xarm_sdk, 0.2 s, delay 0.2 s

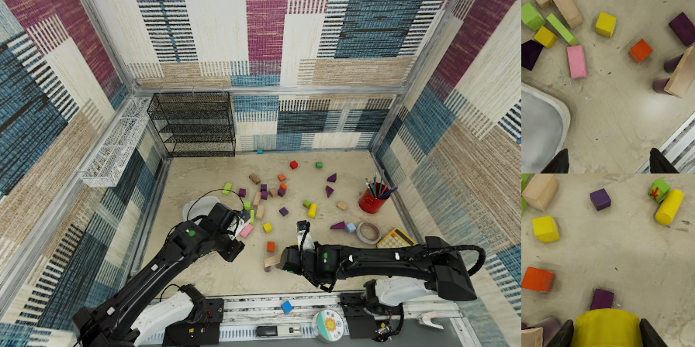R 170 -73 110, 66 4 -75, 11 -99 4, 52. L 169 160 174, 30 -31 -90, -72 -69 0, 61. Camera -119 76 889, 63 -2 -78, -4 -100 -1
right.set_servo_cartesian([170.3, -73.4, 110.1, 176.8, -41.5, 8.5])
right.set_gripper_position(472)
left.set_servo_cartesian([169.3, 159.5, 173.9, -179.9, -25.2, -46.1])
left.set_gripper_position(560)

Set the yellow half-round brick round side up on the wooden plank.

right.set_servo_cartesian([142.8, -30.3, 127.2, 179.3, -57.8, 9.4])
right.set_gripper_position(98)
left.set_servo_cartesian([169.1, 159.7, 173.9, -179.9, -25.2, -46.1])
left.set_gripper_position(563)
